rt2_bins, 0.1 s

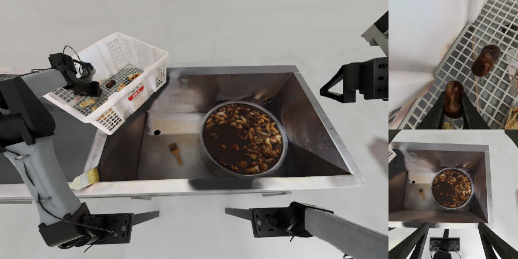R 271 -347 330, 50 -2 -87, 1 -100 3, 90. L 577 467 9, 52 7 -85, 0 -100 -8, 27. Camera 59 -2 564, 47 -3 -88, -3 -100 1

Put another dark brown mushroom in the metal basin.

0 128 128 128 128 128 128 7 125 126 139 128 128 128 184
